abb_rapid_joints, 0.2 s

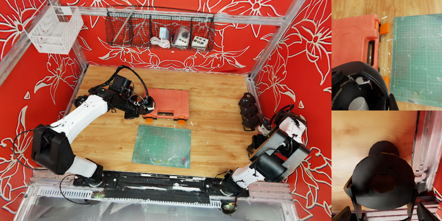R joints -42 88 60 -66 3 -39, 169 -472 89, -10 0 -100, -7 -100 0, 77. L joints -22 82 65 -46 29 63, 281 103 183, 19 -60 -78, -98 -3 -22, 5. Camera -153 -9 897, 54 1 -84, 6 -100 2
T_ROB_R: MoveAbsJ [-42.1,88.1,60.1,-66.3,3.4,-39.1], vmax, fine, tool0;
T_ROB_R: g_MoveTo 77.0;
T_ROB_L: MoveAbsJ [-22.4,81.8,65.2,-45.8,28.6,63.3], vmax, fine, tool0;
T_ROB_L: g_MoveTo 4.7;

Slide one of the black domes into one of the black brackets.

T_ROB_R: MoveAbsJ [-42.1,88.4,59.9,-66.0,3.4,-39.1], vmax, fine, tool0;
T_ROB_R: g_MoveTo 47.9;
T_ROB_L: MoveAbsJ [-28.8,89.7,77.7,-44.7,27.7,61.9], vmax, fine, tool0;
T_ROB_L: g_MoveTo 0.0;
